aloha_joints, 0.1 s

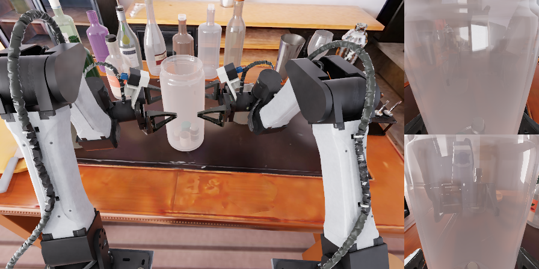R joints 15 135 69 81 -84 15, 390 49 141, -16 99 3, 99 16 0, 93. L joints 10 120 40 86 83 -7, 373 130 146, 30 -96 1, -96 -30 -1, 93. Camera -86 28 531, 68 2 -74, 5 -100 2
[0.183, 2.086, 0.705, 1.507, 1.456, -0.120, 1.00, 0.262, 2.362, 1.197, 1.420, -1.459, 0.259, 1.00]

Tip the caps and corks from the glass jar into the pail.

[0.162, 2.107, 0.708, 1.515, 1.459, -0.136, 1.00, 0.294, 2.374, 1.201, 1.445, -1.461, 0.283, 1.00]
